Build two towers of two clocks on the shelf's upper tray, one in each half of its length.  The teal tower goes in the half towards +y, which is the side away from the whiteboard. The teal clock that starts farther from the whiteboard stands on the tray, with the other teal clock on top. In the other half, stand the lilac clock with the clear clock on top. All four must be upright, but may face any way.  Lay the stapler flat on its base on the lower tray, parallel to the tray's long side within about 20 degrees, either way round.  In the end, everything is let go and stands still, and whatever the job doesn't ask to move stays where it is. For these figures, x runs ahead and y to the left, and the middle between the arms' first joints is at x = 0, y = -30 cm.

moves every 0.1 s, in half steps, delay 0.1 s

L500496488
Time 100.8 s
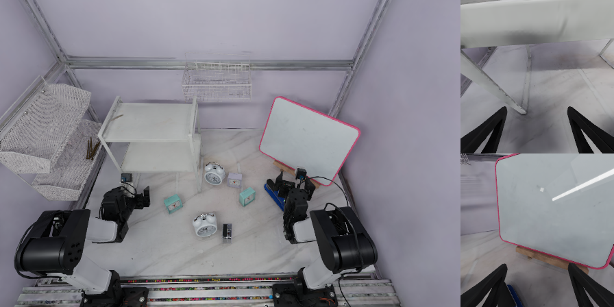C551 R568688378524514596597503476090 L411705374497543590600506501091

L500494476
L508486460500510500500
L518478455500520498500
L529480461498534498500
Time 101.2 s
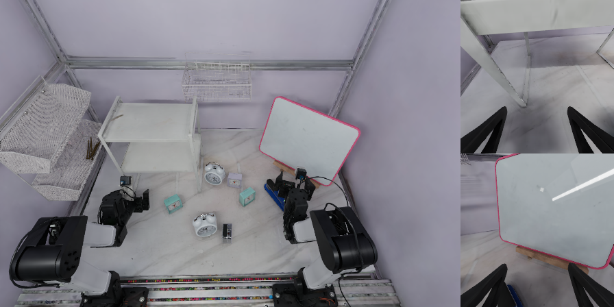C551 R568688378524514596597503476090 L411704369498544590600505499091

L540490470493546497500
L551504474488556498487
L559508473486562498487
L565496474490566498493
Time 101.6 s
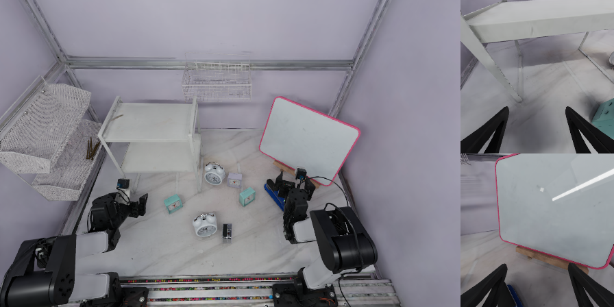C551 R568688378524514596597503476090 L414703364514546588598503483082

L567484474495568497500
L570484469495568497500
L572486465495568497500
L571486463495568495500
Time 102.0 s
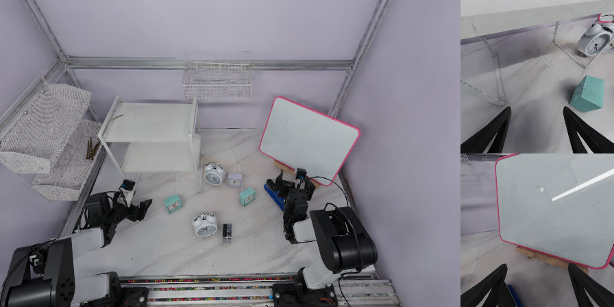C551 R568688378524514596597503476090 L422703361538550578590500456078

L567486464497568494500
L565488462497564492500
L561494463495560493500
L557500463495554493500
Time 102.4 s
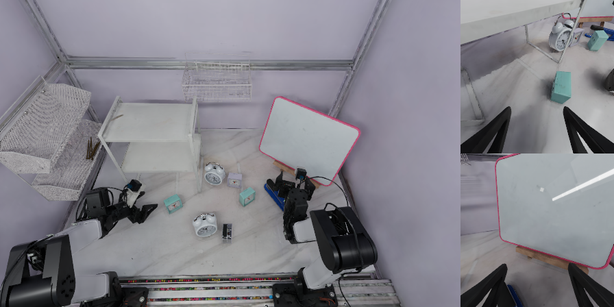C551 R568688378524514596597503476090 L430701357559551562573498432078

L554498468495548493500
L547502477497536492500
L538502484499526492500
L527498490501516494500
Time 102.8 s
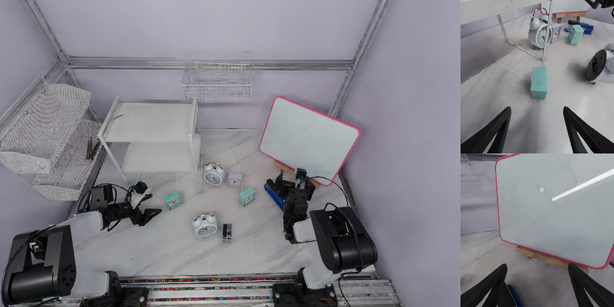C551 R568688378524514596597503476090 L436703354570553549560495420078

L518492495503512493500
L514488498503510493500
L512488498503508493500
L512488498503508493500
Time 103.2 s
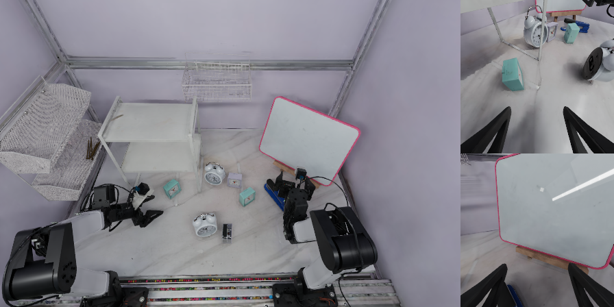C551 R568688378524514596597503476090 L437703353571553547558495418078

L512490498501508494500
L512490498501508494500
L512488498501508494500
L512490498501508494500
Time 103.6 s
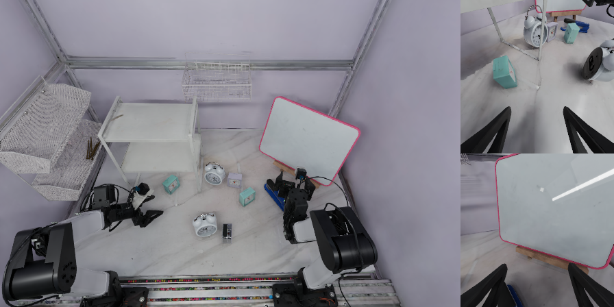C551 R568688378524514596597503476090 L437704353571553547557495418078

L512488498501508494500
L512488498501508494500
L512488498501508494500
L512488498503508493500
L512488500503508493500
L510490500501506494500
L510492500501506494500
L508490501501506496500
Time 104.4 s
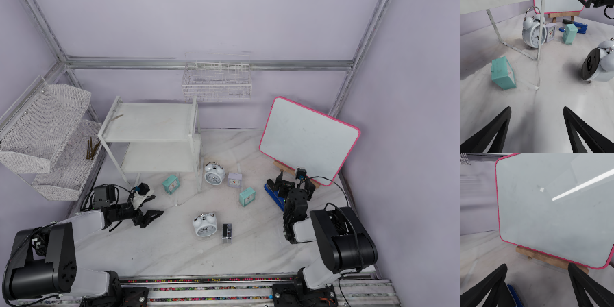C551 R568688378524514596597503476090 L438703353572552546556494418078

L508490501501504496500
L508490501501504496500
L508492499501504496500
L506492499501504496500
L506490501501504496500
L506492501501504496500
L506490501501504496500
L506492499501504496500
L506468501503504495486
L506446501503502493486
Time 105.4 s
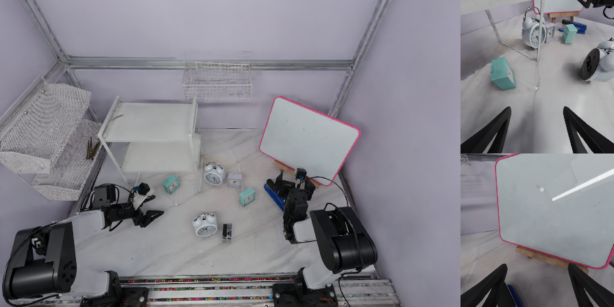C551 R568688378524514596597503476090 L438703353572552545556494417075

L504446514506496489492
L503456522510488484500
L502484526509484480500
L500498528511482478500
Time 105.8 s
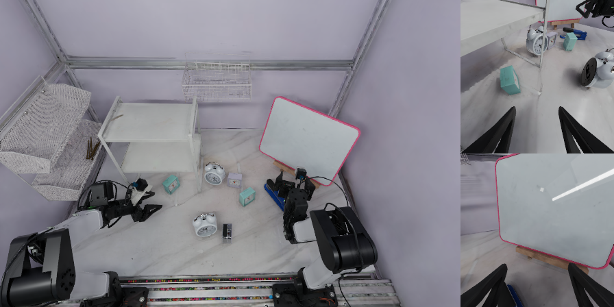C551 R568688378524514596597503476090 L437698355572549550559496419064

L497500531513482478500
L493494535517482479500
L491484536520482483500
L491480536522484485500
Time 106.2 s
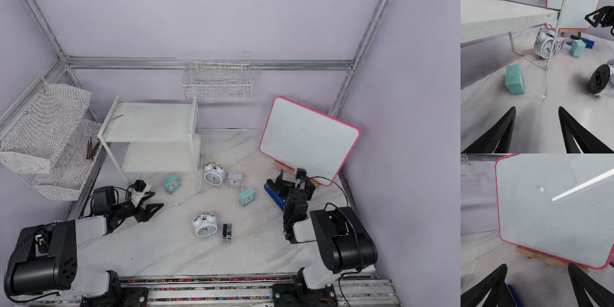C551 R568688378524514596597503476090 L437701358570541558566492425064

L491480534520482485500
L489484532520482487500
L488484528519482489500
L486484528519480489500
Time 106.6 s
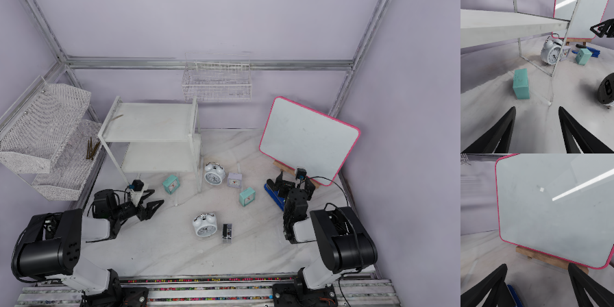C551 R568688378523514596597503476090 L436702362569533565571492430064

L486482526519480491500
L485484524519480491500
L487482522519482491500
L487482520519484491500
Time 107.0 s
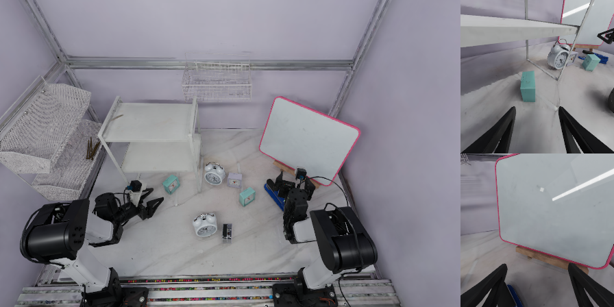C551 R568688378523514596597503476090 L435702364564527572576492435064

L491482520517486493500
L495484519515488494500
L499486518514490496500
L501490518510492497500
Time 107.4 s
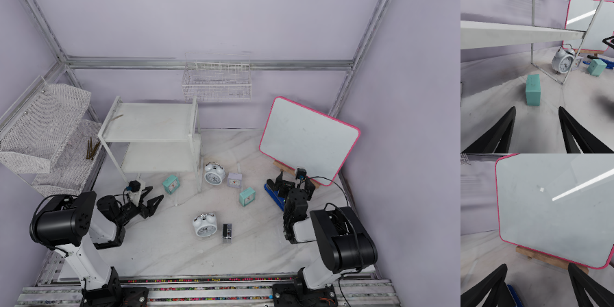C551 R568688378523514596597503476090 L434702367562521576578492438064

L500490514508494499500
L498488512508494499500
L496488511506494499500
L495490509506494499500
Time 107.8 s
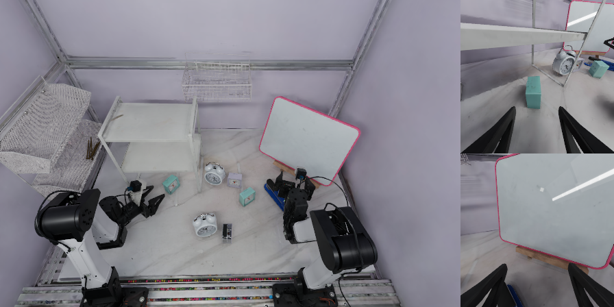C551 R568688378523514596597503476090 L435702368561519577579493439064

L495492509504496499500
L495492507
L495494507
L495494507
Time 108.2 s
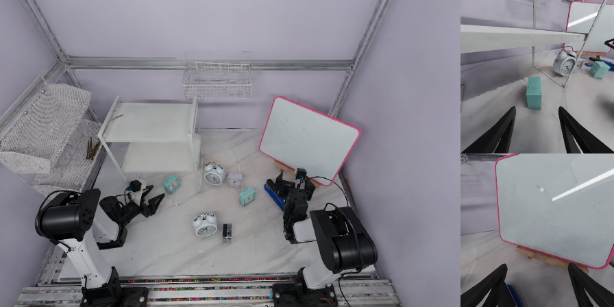C551 R568688378523514596597503476090 L435702368560519577579493440064

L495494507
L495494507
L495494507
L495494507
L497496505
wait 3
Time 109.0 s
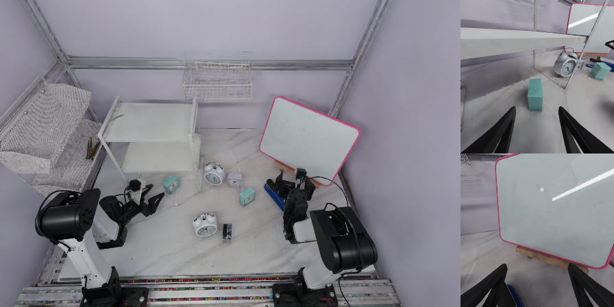C551 R568688378523514596597503476090 L434701369560518578580494440064

hold
L506510511
L513520522
L525530535500498500500
L533530544
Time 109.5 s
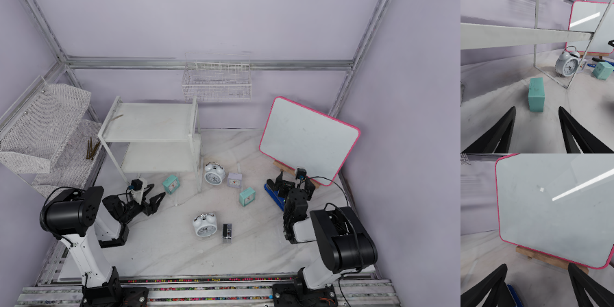C551 R568688378523514596597503476090 L435704371560519578580493440064

L529522542
L524514541
L515506530
L511504521
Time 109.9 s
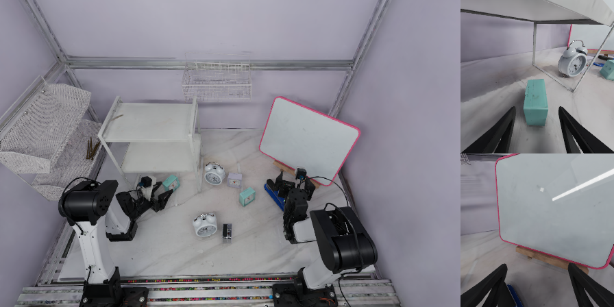C551 R568688378523514596597503476090 L441709377560519578580494440064

L506502511500498500460
L503502504500498500460
L500502502498498500460
L502504500498500500469
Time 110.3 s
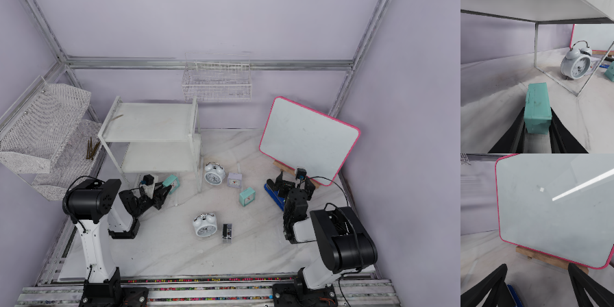C551 R568688378523514596597503476090 L441709379559518579581494441031

L502502500498500500470
L504504497498500500470
L500492488500500500490
L499480478502502500490
L497460450504504499490
L495442428504506501490
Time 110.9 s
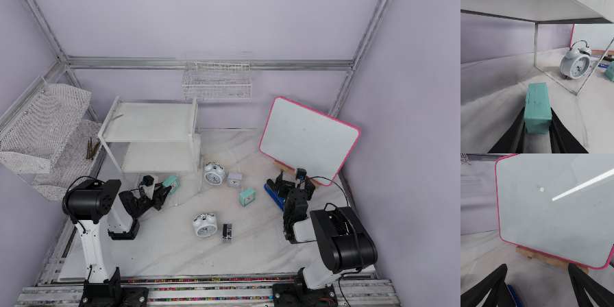C551 R568688378523514596597503476090 L441708377558518579581494442031

L494424404506510501490
L496418391508514501490
L499430397504516501490
L503444411500518502490
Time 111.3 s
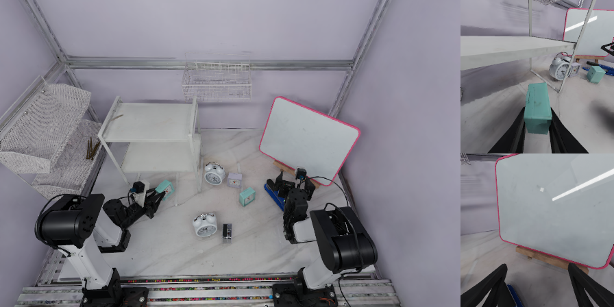C551 R568688378523514596597503476090 L439696364559515579580496441031

L504454431494516503490
L503468441488516502490
L503472455484514502490
L501474465480514501490
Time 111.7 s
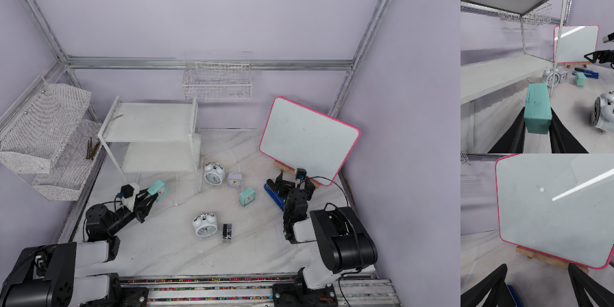C551 R568688378523514596597503476090 L438682354562510578578501437031

L496448488480512501490
L492422501482510501490
L489400510482506501490
L490390512480504501490
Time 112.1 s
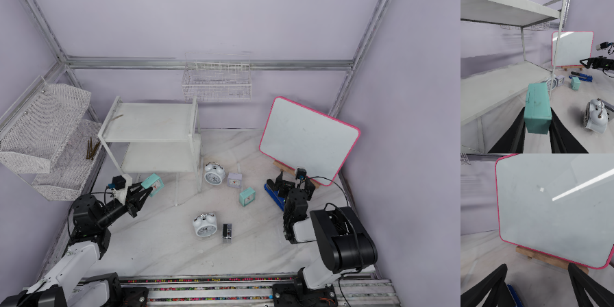C551 R568688378523514596597503476090 L435668355564512576577500436031

L488386504482498501490
L487384496482494501490
L487390484484488500490
L483392480486482500490
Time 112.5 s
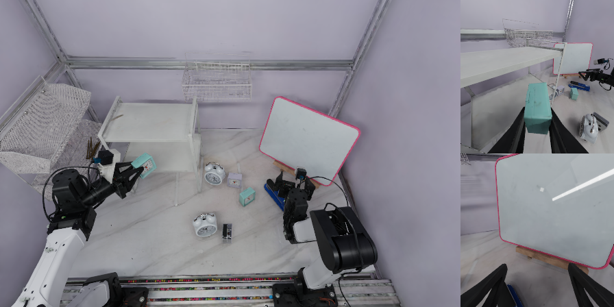C551 R568688378523514596597503476090 L433645358562514577578499437031

L479394481488474498490
L478394485488466498490
L473406508489456496490
L468422531489450494490
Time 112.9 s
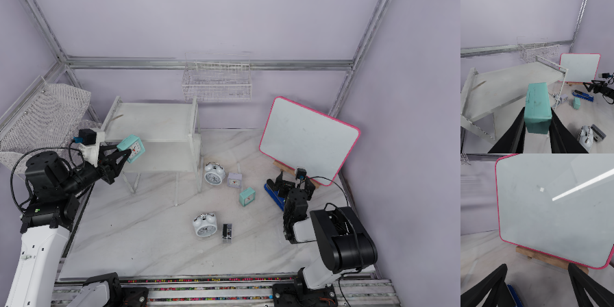C551 R568688378523514596597503476090 L430624358552514584585500447031

L459456561487444492490
L449474578489438492490
L447494591491434493490
L444500597495432495490
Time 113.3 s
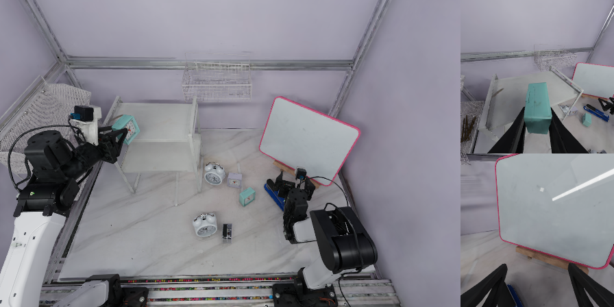C551 R568688378523514596597503476090 L428616368533518593595495468031

L447502579502440498490
L451502566508448499490
L461508536510462499490
L474514516510476499490
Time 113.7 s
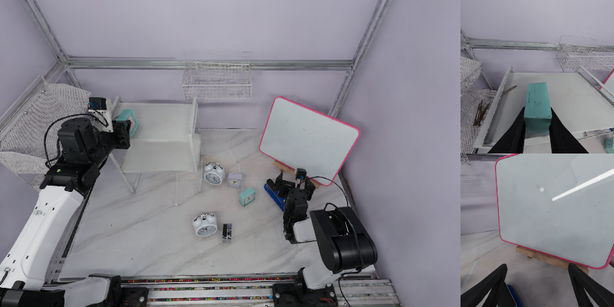C551 R568688378523514596597503476090 L423623382508525597600494494031

L482518503508486499490
L491514497506492499490
L495512493
L497512490
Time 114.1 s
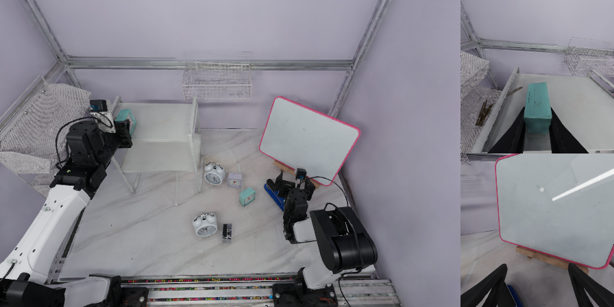C551 R568688378523514596597503476090 L420625385501521598600494501031

L496512488
L496512488
L498512488
L498512488
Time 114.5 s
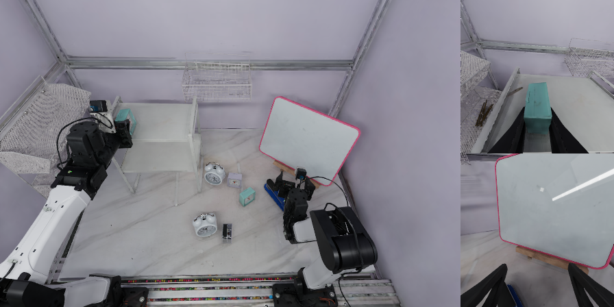C551 R568688378523514596597503476090 L420625385500520598600494501031

L498512488
L498510488
L498512488
L499512490
L499512490
L499512490
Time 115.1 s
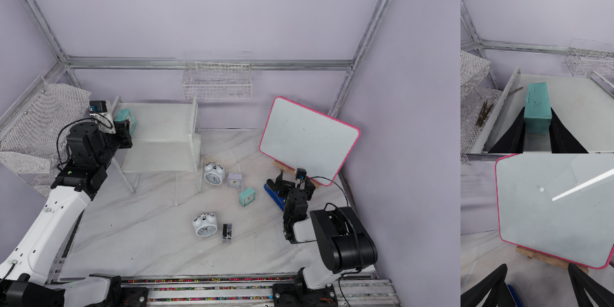C551 R568688378523514596597503476090 L420625385500520598600494501031

L499512490
L499512490
L499510490
L499510492
L499512496
L502512498
